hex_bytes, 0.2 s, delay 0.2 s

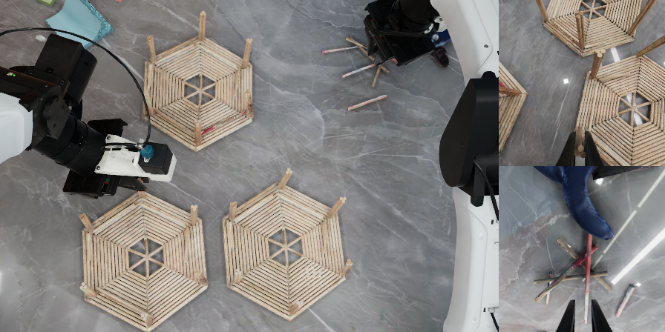R 247 832 503, -15 99 5, 45 11 -89, 17. L -107 795 272, 57 81 -12, -24 2 -97, 10. Camera 875, 5 94 35, 100 -5 0

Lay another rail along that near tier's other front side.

800800802800800800DEE800800800800800800EDB
